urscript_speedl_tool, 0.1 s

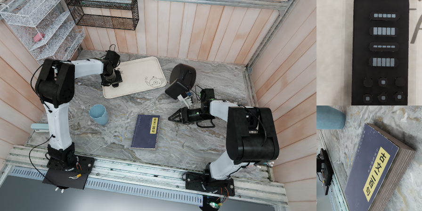R 68 674 348, -88 47 8, 48 85 24, 35. L -268 739 633, -12 90 42, 96 0 28, 65. Camera 760, 0 85 53, 100 0 0

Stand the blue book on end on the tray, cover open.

speedl(in_tool([-0.008, 0.013, 0.000, 0.02, -0.03, 0.15]), a=5) # right
rq_move(162) # right
speedl(in_tool([0.000, 0.000, 0.000, 0.00, 0.00, 0.00]), a=5) # left
rq_move(83) # left
